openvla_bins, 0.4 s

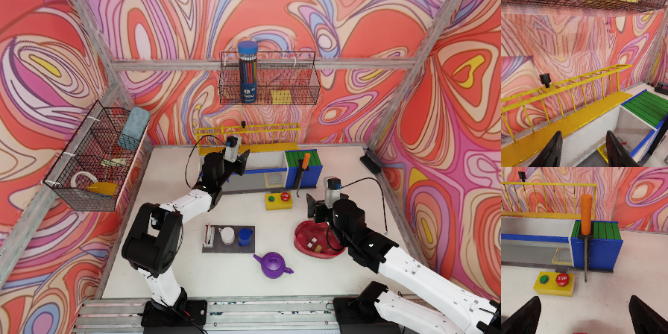R 230 93 772, -16 -50 85, 99 -13 10, 80. L -29 -63 874, 50 -62 60, 86 39 -32, 44. Camera 891, 0 -64 -77

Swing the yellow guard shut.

128 128 128 128 128 128 224 91 111 140 123 91 88 114
